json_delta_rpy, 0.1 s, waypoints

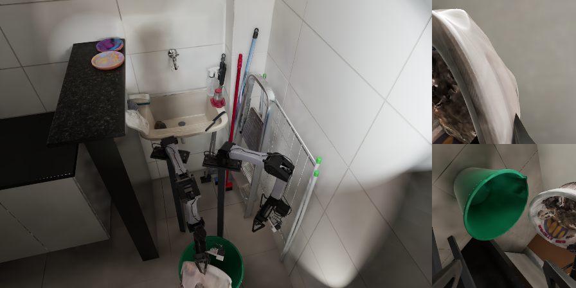R -193 -380 -279, -54 38 -75, -77 13 62, 92. L -518 -161 -215, -89 -34 -31, -37 13 92, 19. Camera -987 -316 1199, 68 14 -72, 20 -98 0

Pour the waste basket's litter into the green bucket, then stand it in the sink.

{"right": {"position": {"x": 0.5, "y": -0.2, "z": 0.2}, "rotation": {"roll": -0.3, "pitch": -0.1, "yaw": -0.2}}, "left": {"position": {"x": -2.6, "y": -2.5, "z": 9.1}, "rotation": {"roll": 1.5, "pitch": 4.3, "yaw": 1.4}, "grip": 0.00}}
